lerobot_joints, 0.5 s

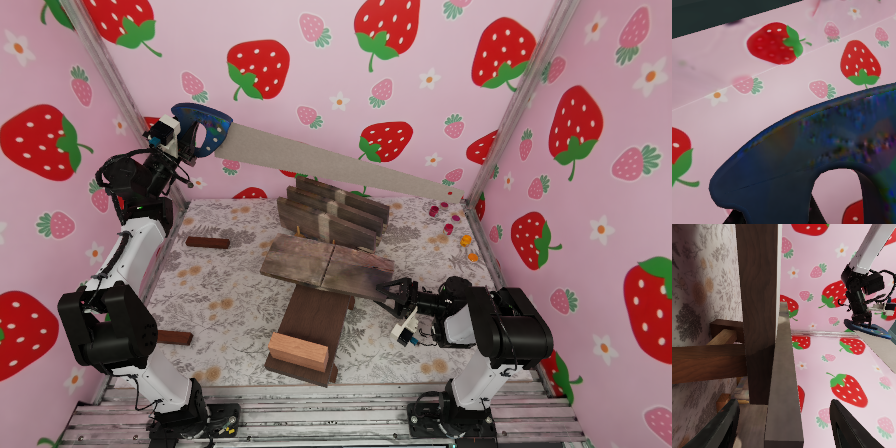R joints -1 100 17 79 -79 -97, 262 -146 150, 22 98 1, -5 0 100, 68. L joints 9 99 89 43 35 15, 496 295 519, 78 -44 45, -18 -84 -51, 27. Camera -122 -29 871, 66 0 -75, 0 -100 0
{"right_j1.pos": -1.0, "right_j2.pos": 99.7, "right_j3.pos": 16.7, "right_j4.pos": 78.7, "right_j5.pos": -79.2, "right_j6.pos": -96.8, "right_grip.pos": 70, "left_j1.pos": 9.1, "left_j2.pos": 99.0, "left_j3.pos": 89.2, "left_j4.pos": 42.8, "left_j5.pos": 35.0, "left_j6.pos": 15.5, "left_grip.pos": 28}

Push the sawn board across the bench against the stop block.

{"right_j1.pos": -2.2, "right_j2.pos": 102.9, "right_j3.pos": 21.5, "right_j4.pos": 74.0, "right_j5.pos": -80.3, "right_j6.pos": -96.3, "right_grip.pos": 70, "left_j1.pos": 9.1, "left_j2.pos": 99.0, "left_j3.pos": 89.2, "left_j4.pos": 42.8, "left_j5.pos": 35.0, "left_j6.pos": 15.5, "left_grip.pos": 0}
